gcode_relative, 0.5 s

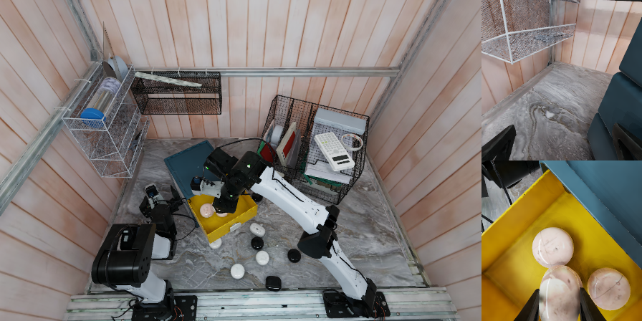R 258 127 205, 6 36 -93, 98 -21 -2, 39. L 363 370 110, 91 38 -15, 40 -92 7, 97. Camera -111 66 888, 63 -1 -78, -2 -100 0

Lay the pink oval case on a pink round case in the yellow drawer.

T1 G91 G1 X-2.6 Y-4.3 Z-9.9 A-0.7 B0.4 C-0.3 S51.4
